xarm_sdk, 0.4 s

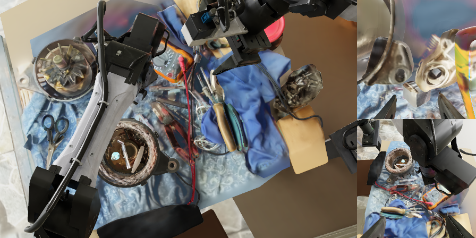R 278 -90 278, 4 69 -73, 100 -7 -1, 76. L 352 52 44, 20 8 -98, 16 -99 -5, 53. Camera 85 69 1036, 15 -8 -99, -47 -88 0
right.set_servo_cartesian([278.1, -89.6, 277.6, -179.5, -43.5, 85.7])
right.set_gripper_position(705)
left.set_servo_cartesian([352.4, 52.4, 44.5, -177.1, -12.0, 8.4])
left.set_gripper_position(495)

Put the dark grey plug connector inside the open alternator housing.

right.set_servo_cartesian([278.1, -89.6, 277.6, -179.4, -43.5, 85.7])
left.set_servo_cartesian([346.1, 55.1, 26.7, -176.7, -11.1, 8.0])
left.set_gripper_position(498)
